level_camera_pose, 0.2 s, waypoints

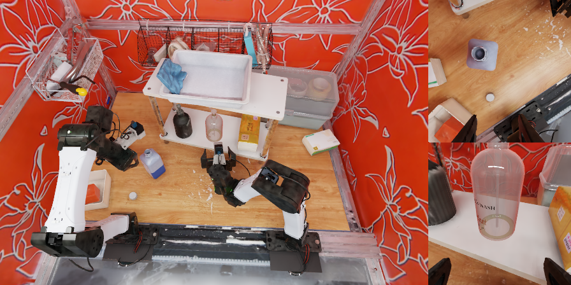R 9 826 499, -9 15 98, 100 -1 10, 94. L -283 679 375, 21 94 25, 80 -2 -59, 43. Camera 932, 0 84 55, 100 0 0
R502706375491515598600499510094 L429670344521594525580498441043

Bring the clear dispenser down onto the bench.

R503704374490513599599499510094 L429670344521594525580498441044
